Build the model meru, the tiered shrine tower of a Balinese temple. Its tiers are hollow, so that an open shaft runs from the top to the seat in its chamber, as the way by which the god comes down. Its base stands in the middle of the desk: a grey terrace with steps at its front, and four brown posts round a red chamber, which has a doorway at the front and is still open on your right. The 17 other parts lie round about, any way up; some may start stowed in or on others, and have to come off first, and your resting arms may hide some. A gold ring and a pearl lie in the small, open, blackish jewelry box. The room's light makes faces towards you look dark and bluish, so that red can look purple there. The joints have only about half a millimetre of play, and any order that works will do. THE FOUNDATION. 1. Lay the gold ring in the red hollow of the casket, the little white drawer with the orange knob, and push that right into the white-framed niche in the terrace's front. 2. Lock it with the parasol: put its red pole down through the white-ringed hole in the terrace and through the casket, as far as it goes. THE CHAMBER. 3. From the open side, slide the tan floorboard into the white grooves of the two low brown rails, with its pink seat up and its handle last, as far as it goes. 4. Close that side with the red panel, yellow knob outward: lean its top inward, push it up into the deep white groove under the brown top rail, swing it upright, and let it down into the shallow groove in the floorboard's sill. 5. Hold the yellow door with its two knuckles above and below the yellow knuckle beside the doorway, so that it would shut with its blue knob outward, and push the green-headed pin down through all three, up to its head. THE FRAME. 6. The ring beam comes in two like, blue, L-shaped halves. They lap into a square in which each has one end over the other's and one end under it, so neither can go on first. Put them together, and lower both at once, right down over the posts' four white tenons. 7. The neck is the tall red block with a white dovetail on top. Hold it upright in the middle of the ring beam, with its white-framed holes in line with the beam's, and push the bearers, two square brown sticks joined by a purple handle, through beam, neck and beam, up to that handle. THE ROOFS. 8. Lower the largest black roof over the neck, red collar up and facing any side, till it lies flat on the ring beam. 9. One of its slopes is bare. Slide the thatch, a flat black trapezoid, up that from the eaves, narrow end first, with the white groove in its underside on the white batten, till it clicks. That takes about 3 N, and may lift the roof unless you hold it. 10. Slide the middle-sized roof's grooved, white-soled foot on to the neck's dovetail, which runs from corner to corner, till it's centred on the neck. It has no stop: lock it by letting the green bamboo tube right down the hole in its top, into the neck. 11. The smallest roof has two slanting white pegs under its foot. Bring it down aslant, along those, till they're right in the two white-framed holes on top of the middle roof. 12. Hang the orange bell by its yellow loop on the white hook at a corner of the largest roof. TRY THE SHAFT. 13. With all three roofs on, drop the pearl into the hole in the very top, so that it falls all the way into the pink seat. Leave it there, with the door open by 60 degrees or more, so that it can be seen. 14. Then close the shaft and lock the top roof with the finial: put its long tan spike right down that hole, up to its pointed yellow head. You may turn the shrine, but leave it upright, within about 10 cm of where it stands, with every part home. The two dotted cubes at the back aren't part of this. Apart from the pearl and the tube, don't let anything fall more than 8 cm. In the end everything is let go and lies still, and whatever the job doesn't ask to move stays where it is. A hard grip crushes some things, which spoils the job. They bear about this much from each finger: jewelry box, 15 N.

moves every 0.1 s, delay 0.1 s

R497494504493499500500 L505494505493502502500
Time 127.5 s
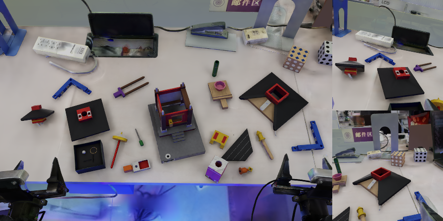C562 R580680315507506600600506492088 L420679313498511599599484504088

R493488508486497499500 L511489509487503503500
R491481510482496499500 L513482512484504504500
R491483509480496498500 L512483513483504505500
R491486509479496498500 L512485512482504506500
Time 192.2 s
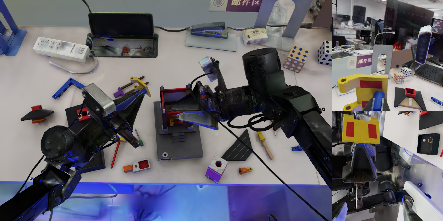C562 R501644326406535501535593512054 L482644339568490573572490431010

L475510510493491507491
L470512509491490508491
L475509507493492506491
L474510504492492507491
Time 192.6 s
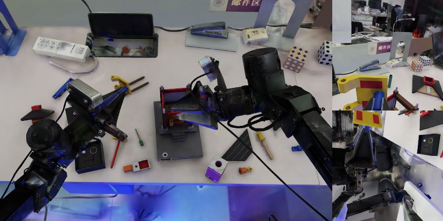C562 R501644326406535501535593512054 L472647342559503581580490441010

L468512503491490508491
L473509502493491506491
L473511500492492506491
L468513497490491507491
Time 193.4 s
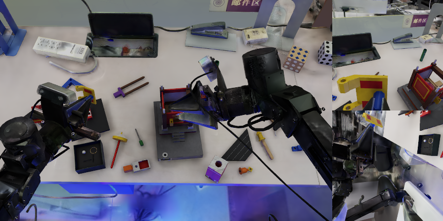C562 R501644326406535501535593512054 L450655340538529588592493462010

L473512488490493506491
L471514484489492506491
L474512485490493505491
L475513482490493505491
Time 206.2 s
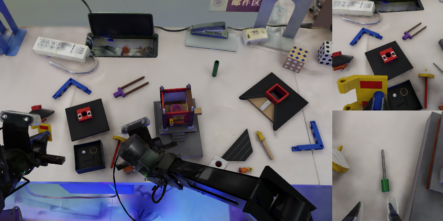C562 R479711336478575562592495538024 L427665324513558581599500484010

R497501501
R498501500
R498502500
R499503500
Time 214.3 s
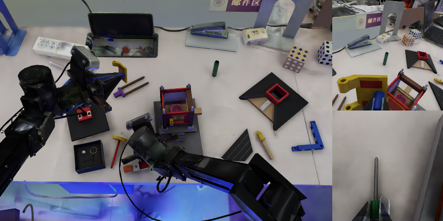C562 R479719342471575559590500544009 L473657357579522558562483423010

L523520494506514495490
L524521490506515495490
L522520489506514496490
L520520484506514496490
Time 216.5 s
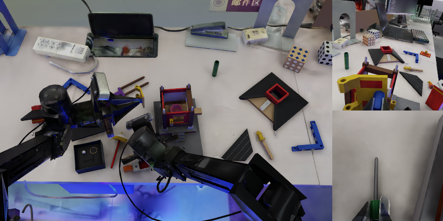C562 R479719342471575559590500544009 L478670349595507530531487406010

L491493499
L492493500
L492494500
L492495500
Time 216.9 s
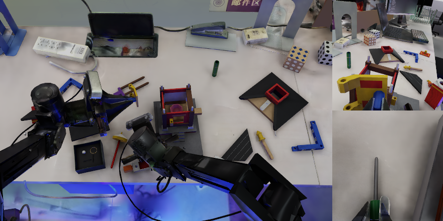C562 R479719342471575559590500544009 L475669349595507530530487406010

L492494500
L492494500
L494495500
L497496500
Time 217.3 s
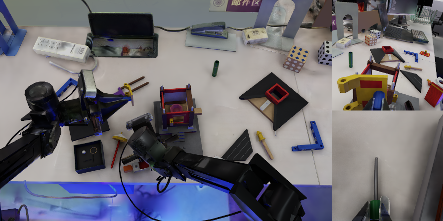C562 R479719342471575559590500544009 L473668349595507530530487406010

L499497500
L499497500
L499497500
L499497500
L499497500
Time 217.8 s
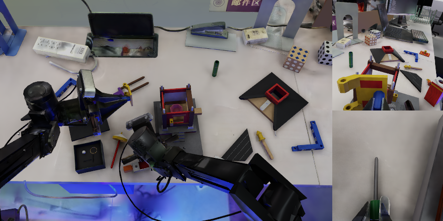C562 R479719342471575559590500544009 L472668349595507530530488406010

hold
hold
hold
hold
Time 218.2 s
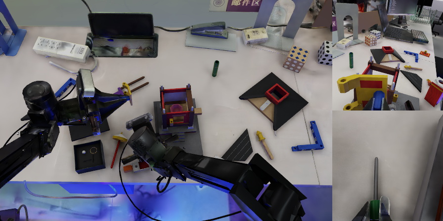C562 R479719342471575559590500544009 L472667349595507530530488406010

L507493500501502500490
L513486499501504500490
L522500496502508499490
L527517494503510499490
L525525494502510498490
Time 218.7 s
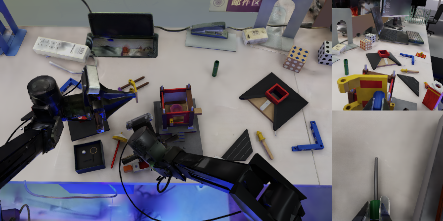C562 R479719342471575559590500544009 L479667348597506522522491403010

L523525491503509498490
L524526488503509498491
L522525489503508498490
L513514493502505499490
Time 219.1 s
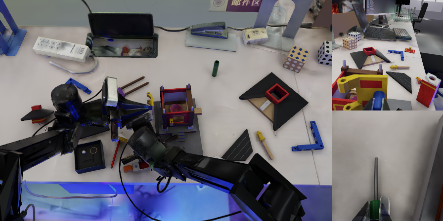C562 R479719342471575559590500544009 L488676345599503510510494401010

L504504497
hold
hold
L493494502
L486487505499499500490
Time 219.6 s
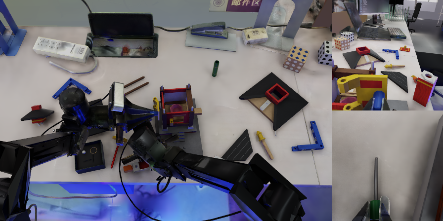C562 R479719342471575559590500544009 L489677344600503508508494400010

L476487504499492500490
L470493501499486500491
L468497501499482500491
L467496503500480500491
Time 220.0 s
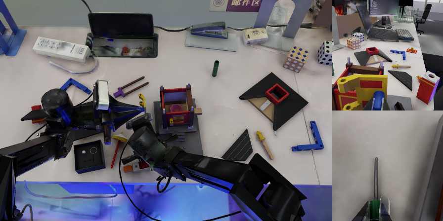C562 R479719342471575559590500544009 L478673345597503522522494403010

R500492500 L470496503500482500491
R500484500 L472496504500483500490
R501471495501497498492 L483498503499490499490
R501463490503494496492 L493499502499495499490
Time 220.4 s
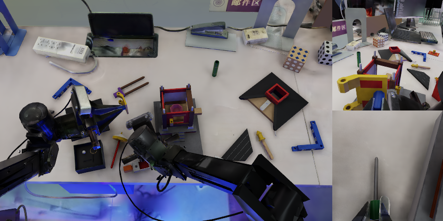C562 R480715342472576558590499544009 L468671345591503540541495409010

R501469489503493496492
R504473485505491493492
R508473481505489491492
R507476482505489491492
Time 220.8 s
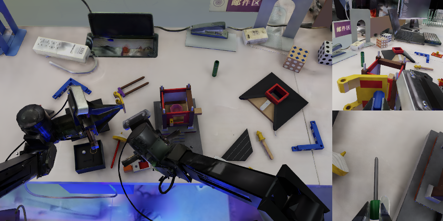C562 R482703336471576558584490554009 L467671345591503541541494409010

R508478484506488490492
R512479484507486488492
R511478486507484487492
R510480491508483486492
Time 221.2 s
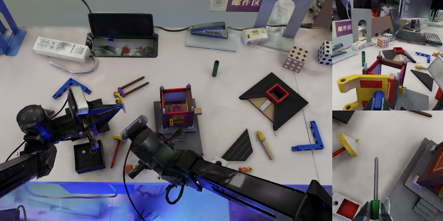C562 R485694330471575559571476566009 L467671345591503542542494410010

R510484494508483486492
R510486495508483486492
R509486496508483486492
R509487497508483486492
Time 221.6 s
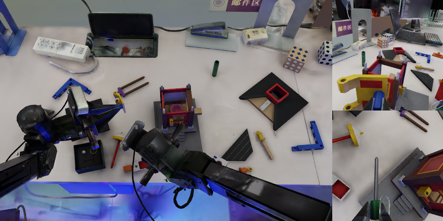C562 R489688327471575559550459576009 L467671345591503542542494410010

R509488498508484486492
R509488499507484486492
R509488500507483486492
R508488500508483486492
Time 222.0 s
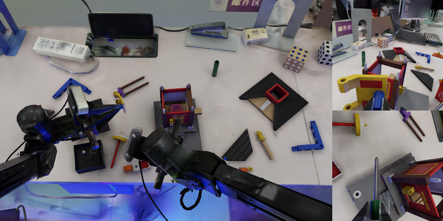C562 R493684327472575559526446580009 L467671345591503542542494410010

R506487500508483487492
R507488500508483487492
R507488501507483487492
R506488500507482487492
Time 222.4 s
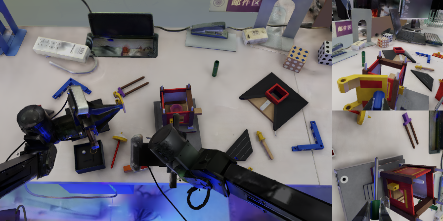C562 R496680327472574561499437577009 L467671345591503542542494410010

R506489500507482486492
R506489500508482487492
R506489501507483487492
R506490501507483487492
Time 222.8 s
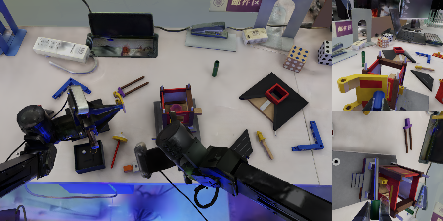C562 R499676327471574561472433569009 L467671345591503542542494410010

R506491500507482486492
R505490500507482487492
R505490501507482487492
R505490501508483487492
